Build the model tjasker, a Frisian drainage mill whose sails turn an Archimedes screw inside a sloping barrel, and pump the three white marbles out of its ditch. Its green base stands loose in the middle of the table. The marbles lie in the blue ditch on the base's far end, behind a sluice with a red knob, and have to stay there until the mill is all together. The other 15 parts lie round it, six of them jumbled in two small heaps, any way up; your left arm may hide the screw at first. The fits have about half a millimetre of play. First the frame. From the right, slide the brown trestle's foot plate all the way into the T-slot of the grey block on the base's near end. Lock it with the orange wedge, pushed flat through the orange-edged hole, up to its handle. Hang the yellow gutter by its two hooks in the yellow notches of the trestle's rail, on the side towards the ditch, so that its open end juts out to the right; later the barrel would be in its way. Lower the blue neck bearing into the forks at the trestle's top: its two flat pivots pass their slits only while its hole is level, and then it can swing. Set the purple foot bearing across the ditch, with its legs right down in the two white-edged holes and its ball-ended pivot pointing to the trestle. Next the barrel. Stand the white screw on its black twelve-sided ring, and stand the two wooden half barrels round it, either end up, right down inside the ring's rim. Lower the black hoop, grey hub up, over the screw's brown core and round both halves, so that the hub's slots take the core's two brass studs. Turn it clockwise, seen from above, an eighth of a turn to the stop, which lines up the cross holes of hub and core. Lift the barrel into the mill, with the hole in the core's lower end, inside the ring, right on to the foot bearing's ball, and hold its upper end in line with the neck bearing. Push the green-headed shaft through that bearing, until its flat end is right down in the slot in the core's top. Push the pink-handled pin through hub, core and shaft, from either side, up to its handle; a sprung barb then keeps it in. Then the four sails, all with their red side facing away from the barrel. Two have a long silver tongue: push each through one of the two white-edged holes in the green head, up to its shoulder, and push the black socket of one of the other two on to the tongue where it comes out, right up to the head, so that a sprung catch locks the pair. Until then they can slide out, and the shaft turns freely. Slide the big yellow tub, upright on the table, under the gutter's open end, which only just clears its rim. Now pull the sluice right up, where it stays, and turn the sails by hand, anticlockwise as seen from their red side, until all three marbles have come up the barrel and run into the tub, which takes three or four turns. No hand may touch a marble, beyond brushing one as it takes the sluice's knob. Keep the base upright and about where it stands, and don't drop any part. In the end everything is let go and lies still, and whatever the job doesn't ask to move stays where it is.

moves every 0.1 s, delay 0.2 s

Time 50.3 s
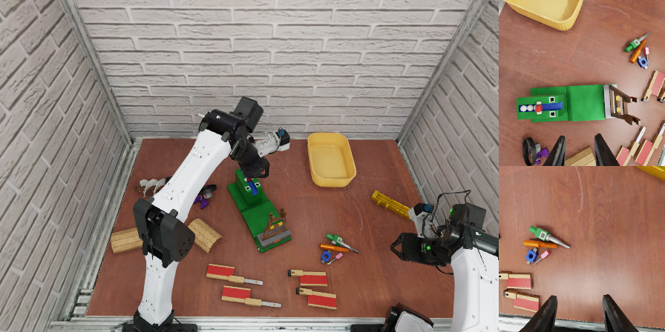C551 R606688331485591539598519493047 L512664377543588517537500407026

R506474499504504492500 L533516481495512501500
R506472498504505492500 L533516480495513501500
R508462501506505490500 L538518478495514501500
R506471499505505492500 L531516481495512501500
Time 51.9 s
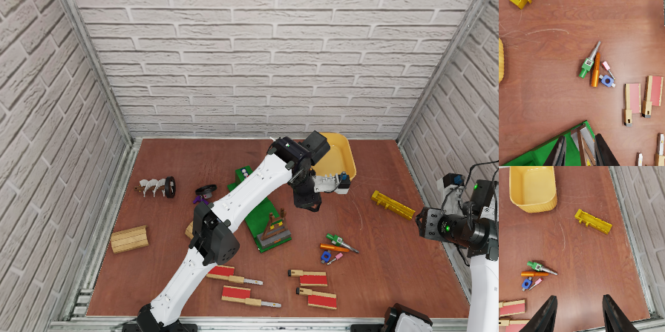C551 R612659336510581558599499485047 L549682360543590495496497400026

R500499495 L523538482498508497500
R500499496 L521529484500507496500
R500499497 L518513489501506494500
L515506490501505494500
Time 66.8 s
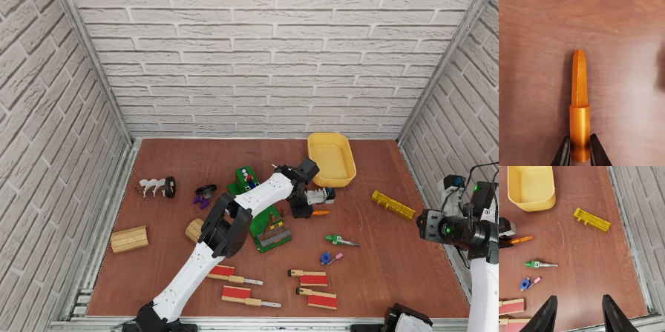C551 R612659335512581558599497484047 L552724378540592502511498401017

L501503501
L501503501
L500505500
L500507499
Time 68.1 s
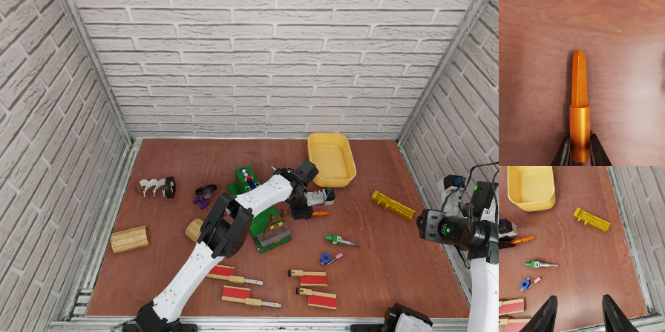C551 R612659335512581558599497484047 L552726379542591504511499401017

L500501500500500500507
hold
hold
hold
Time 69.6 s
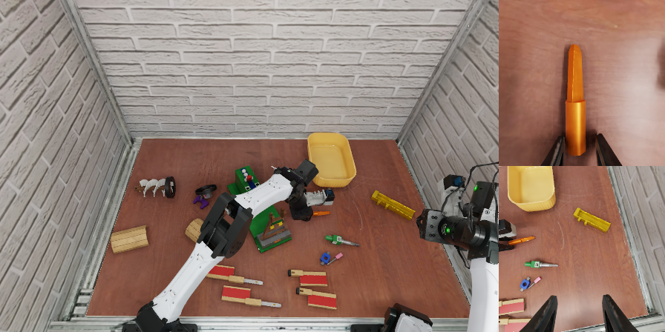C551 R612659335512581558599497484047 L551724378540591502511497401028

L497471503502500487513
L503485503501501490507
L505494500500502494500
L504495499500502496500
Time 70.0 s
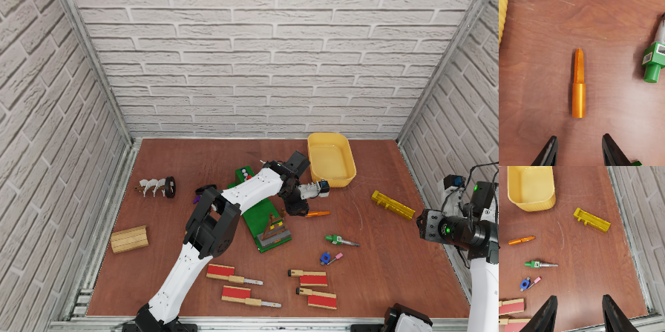C551 R612659335512581558599497484047 L547714378548587504512498401040

L503496499500501497500
L502496499
L502497499
L501496499
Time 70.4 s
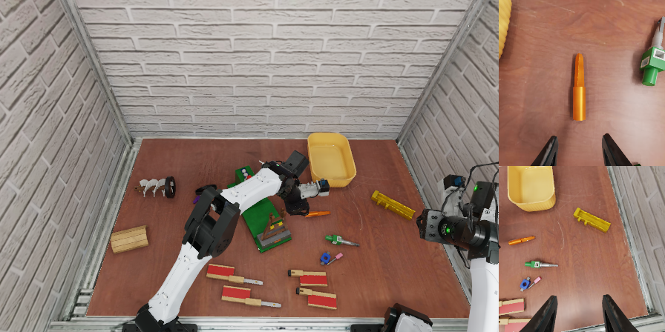C551 R612659335512581558599497484047 L548714378551586504512498401041

L501496500
L500496500
L500496501
L500496501
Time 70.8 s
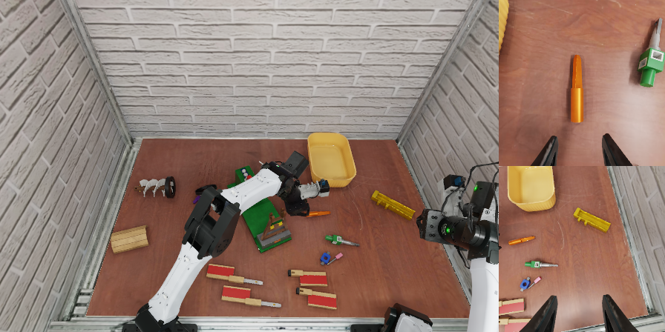C551 R612659335512581558599497484047 L548714377552586503511497401041

L499498501
hold
hold
hold
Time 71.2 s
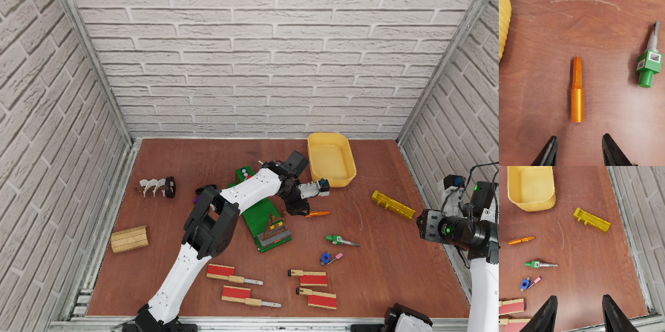C551 R612659335512581558599497484047 L549713378552585504511497401041

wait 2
L507509500
L514516500500501500500
L514516500
L516523502
L517530501
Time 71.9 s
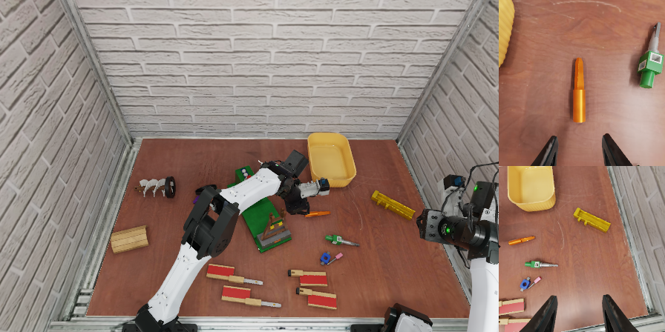C551 R612659335512581558599497484047 L549712378553585505511498401041

L517535501498500502500
L513533499497500503500
L509529499498499502500
L507526500
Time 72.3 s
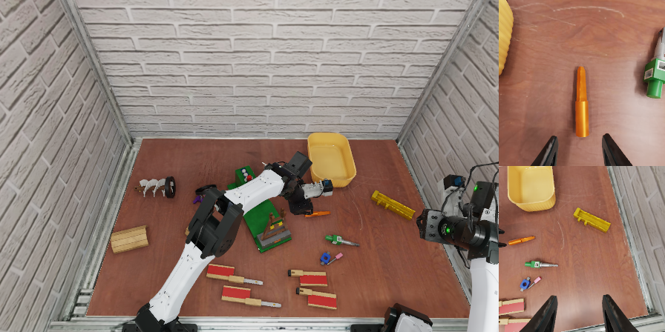C551 R612659335512581558599497484047 L553715379554584505510499400041

L506525500
L504529498497499503500
L503533496496499504500
L503535495496499504500
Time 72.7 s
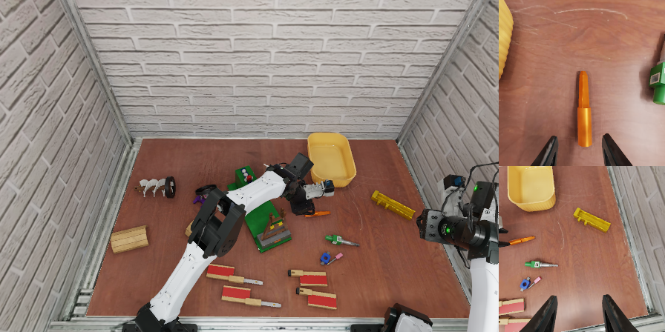C551 R612659335512581558599497484047 L554716380555583506510501400041

L503533496497499503500
L504530496497499503500
L503529495497499503500
L502529494496499504500
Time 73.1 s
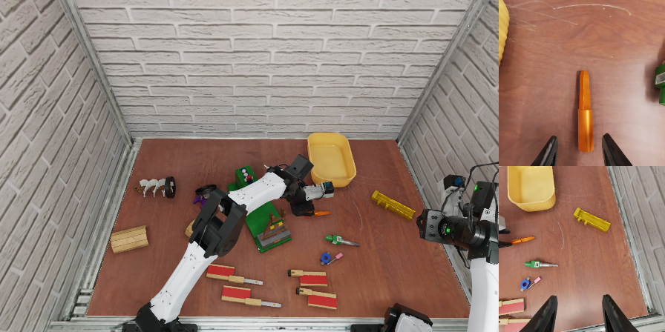C551 R612659335512581558599497484047 L554719381555583506510500400041

L501529494496499504500
L501529493496499504500
L501529493496499504500
L501529493496499504500
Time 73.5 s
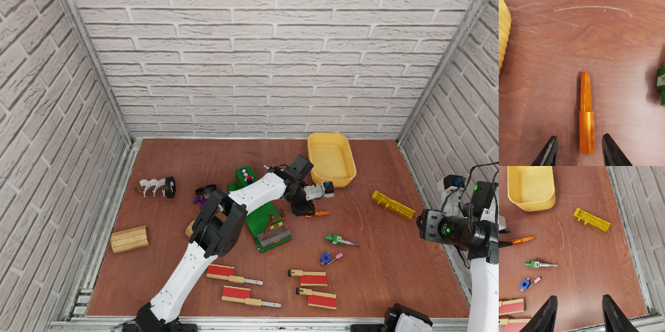C551 R612659335512581558599497484047 L555719381556583506510501400041

L500526494496500504500
L499518496497500503500
L498506500
L498500501
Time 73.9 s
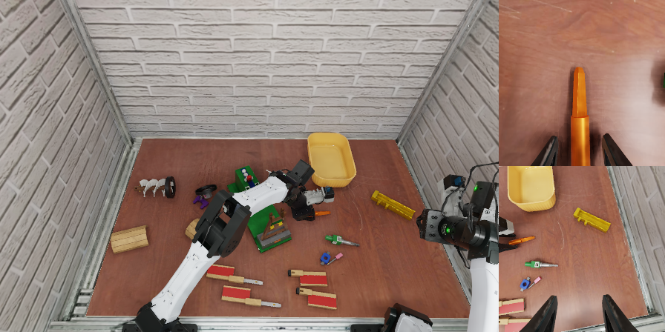C551 R612659335512581558599497484047 L555725379554584503510498400041

L498500501
L498500501
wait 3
L499499501500499501495
L499500501500499501495
L500500500500500500490
L501499501500500500490
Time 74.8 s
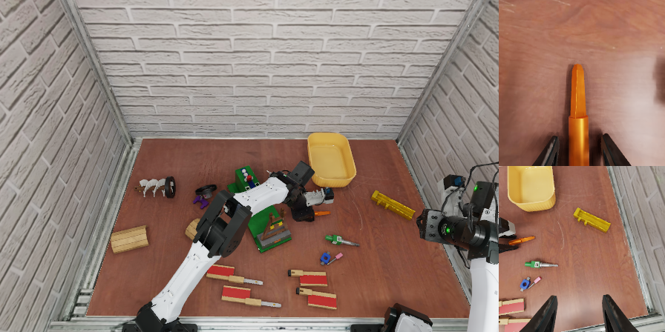C551 R612659335512581558599497484047 L555726379553585503510497401038

L501499500500500500490
L501499500500500500490
L500500500501500500490
L500499500501500499490
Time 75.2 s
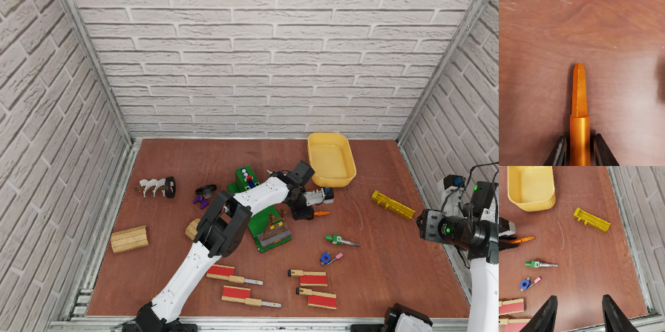C551 R612659335512581558599497484047 L555726379552585503510497401023

L500500500500500499492
L500500500500500499492
L500500499500500500495
L501500499500501500505
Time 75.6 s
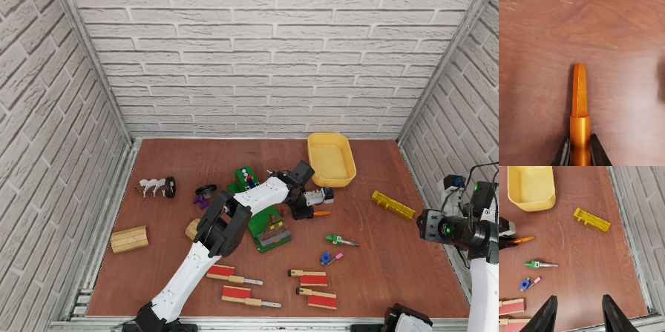C551 R612659335512581558599497484047 L555726379552585503511497401016

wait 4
L500494499
L501488499
L503477494499495500500
L505467489499490501500
L509463482499483501500
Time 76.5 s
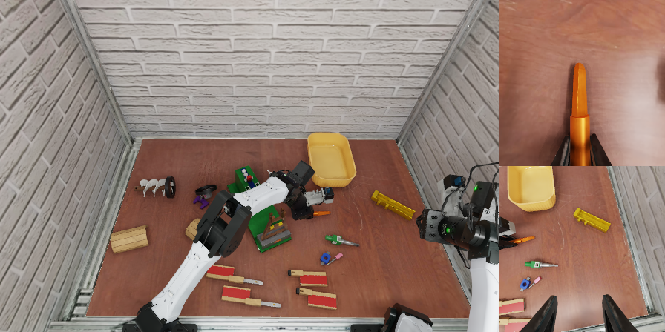C551 R612659335512581558599497484047 L555726379552585503511497401016

L511459476500479500500
L513456476501475498500
L514454483503472495500
L512454488504470493500
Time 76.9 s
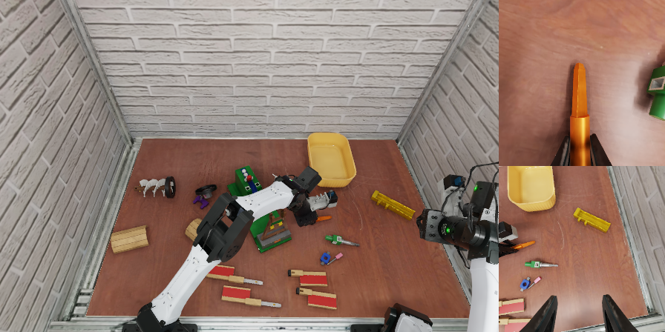C551 R612659335512581558599497484047 L556724371546589505524493403016

L510456490504469491500
L509457490504469490500
L509456489505470488500
L508455489505470486500
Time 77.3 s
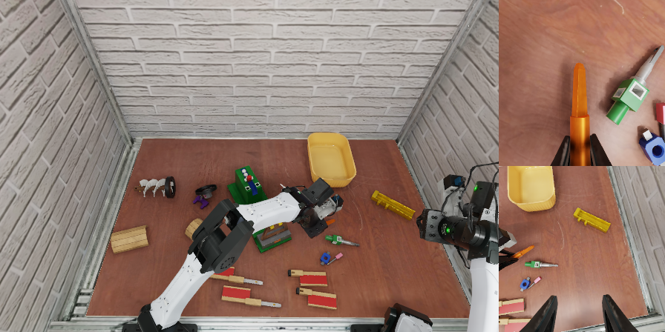C551 R612659335512581558599497484047 L558719361542589515547493412016

L507454489506470485500
L506453490506470483500
L506453491506470482500
L504454490505471481500
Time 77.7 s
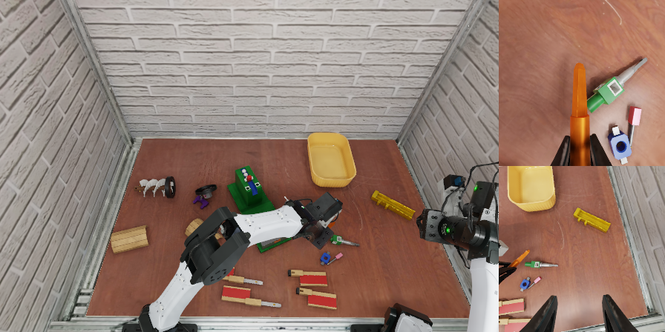C551 R612659335512581558599497484047 L558715353541587526567490426016

L503455491505471480500
L500456491504472479500
L499456491504472478500
L498456491504473477500
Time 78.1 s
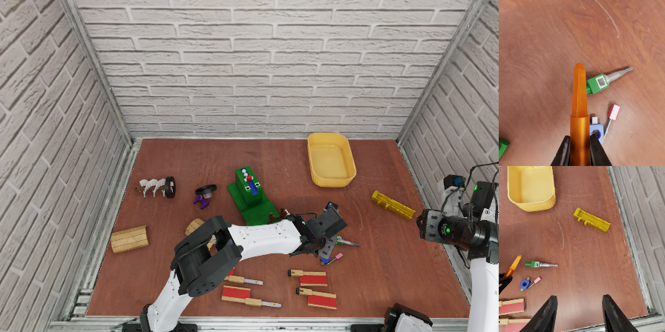C551 R612659335512581558599497484047 L558710345542583537581483445016

L497455491504473476500
L496456491504474475500
L495456491504474474500
L493457492503474474500
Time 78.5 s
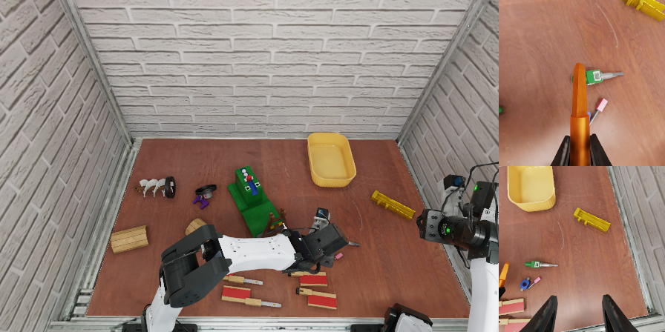C551 R612659335512581558599497484047 L556706338544577546589471464016

L492458492503475473500
L491460493502475472500
L489462493502476472500
L487475496501475473500
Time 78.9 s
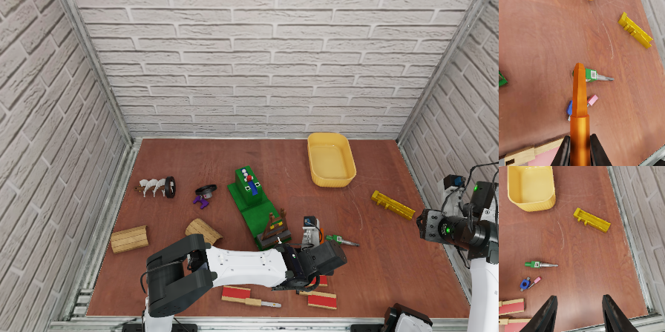C551 R612659335512581558599497484047 L553702331546570555588456482016

L484488499500475475500
L483503504499476479500
L484511507499479483500
L486514509500481485500
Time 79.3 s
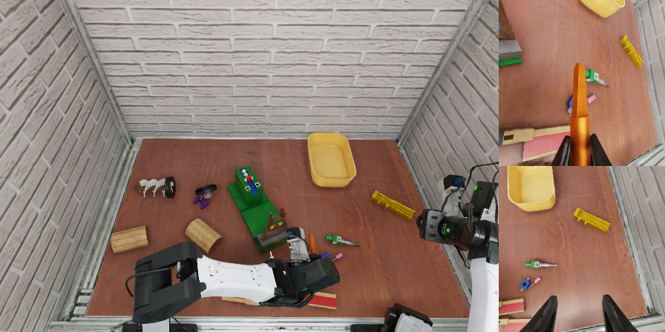C551 R612659335512581558599497484047 L548703327546563562581441501016

L485519510500482487500
L484522510500484490500
L485518510501485491500
L489511511502487491500
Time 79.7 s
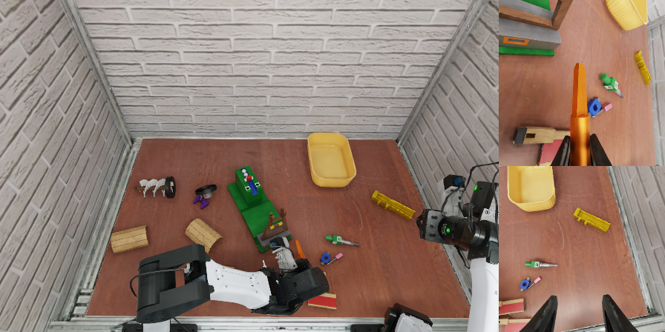C551 R612659335512581558599497484047 L542712327541563566574435516016

L494500510503490492500
L494498510503491494500
L493498511503492495500
L491501511503492496500
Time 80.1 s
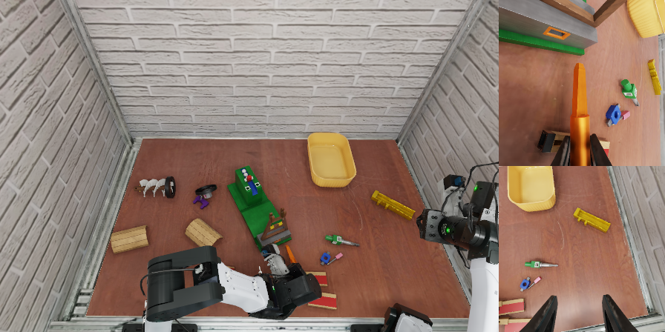C551 R612659335512581558599497484047 L539719327538563568570432524016

L489503511503493497500
L491501511504493497500
L492499511504493497500
L492500511503494498500
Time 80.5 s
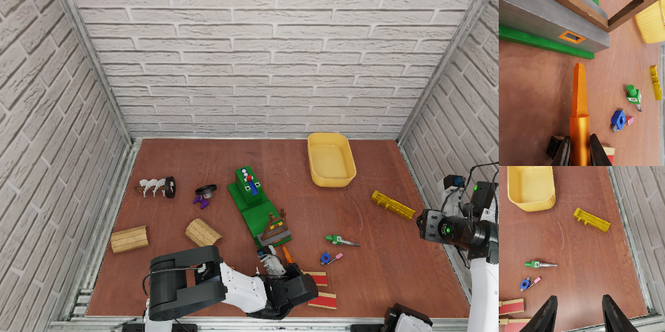C551 R612659335512581558599497484047 L537721328537563569567431527016

L490502511503494499500
L490502510503494500500
L490502508503495501500
L490502507502496502500
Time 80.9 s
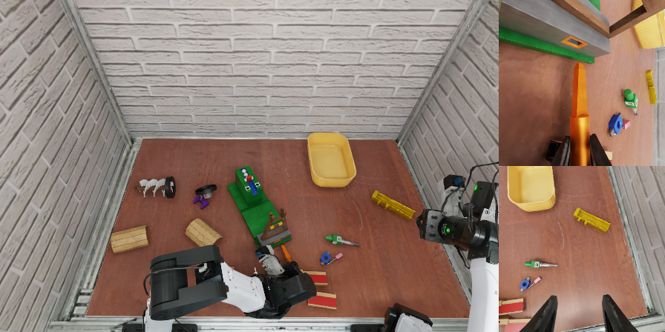C551 R612659335512581558599497484047 L537721330537561570563428528016

L490502506502496503500
L490502506502497503500
L491502505502497503500
L492502505502497503500
